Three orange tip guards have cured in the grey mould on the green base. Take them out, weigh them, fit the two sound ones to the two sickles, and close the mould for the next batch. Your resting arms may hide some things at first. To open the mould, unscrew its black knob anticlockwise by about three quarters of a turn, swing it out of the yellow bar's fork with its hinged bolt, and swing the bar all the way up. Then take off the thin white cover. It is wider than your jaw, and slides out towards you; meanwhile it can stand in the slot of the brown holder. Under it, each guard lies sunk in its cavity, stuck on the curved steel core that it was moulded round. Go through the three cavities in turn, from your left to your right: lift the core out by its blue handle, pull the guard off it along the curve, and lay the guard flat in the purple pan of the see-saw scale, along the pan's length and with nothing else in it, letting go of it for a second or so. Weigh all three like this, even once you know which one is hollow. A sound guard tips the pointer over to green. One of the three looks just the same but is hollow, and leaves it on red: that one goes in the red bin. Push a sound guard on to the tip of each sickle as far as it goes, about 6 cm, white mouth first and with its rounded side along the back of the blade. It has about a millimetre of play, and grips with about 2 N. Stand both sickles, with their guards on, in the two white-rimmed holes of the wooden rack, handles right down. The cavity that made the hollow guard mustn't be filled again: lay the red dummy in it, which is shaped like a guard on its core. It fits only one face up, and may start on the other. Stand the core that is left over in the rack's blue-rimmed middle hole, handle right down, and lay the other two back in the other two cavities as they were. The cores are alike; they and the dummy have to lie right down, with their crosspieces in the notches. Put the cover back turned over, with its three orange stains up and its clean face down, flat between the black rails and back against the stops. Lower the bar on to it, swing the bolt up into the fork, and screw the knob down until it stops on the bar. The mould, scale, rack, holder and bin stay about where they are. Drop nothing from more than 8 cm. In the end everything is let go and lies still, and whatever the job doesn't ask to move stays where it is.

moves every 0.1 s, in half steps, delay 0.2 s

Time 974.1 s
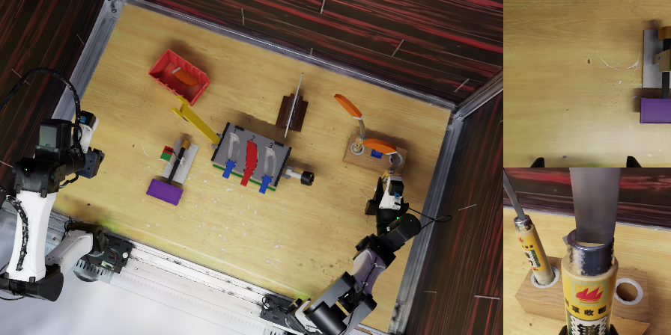C578 R586830315509533594600500490022 L394802326514592538594500465050

R538492560494500501490
R535500557492500502490
R530504550490500502490
R530502550490500502490
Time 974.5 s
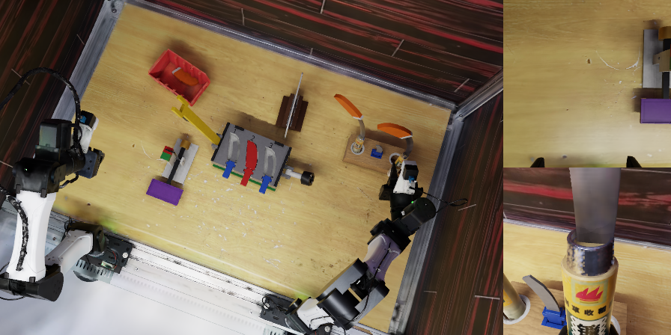C578 R595828325509533594600498491022 L394802326514592538594500465050

R521502541492502502490
R510512533495502502490
R504520527495502502490
R501522526
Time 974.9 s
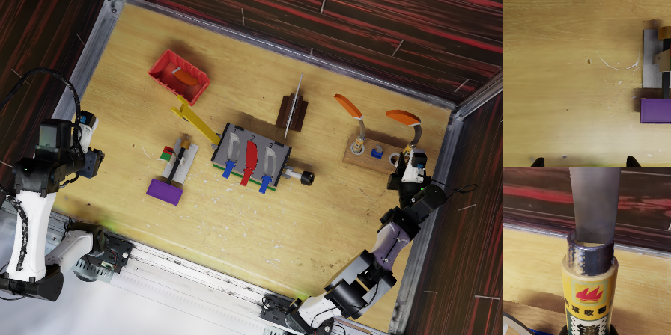C578 R600828331509535593600498491022 L394802326514592538594500465050

R503514525
R502502523
R503500521
R502502519
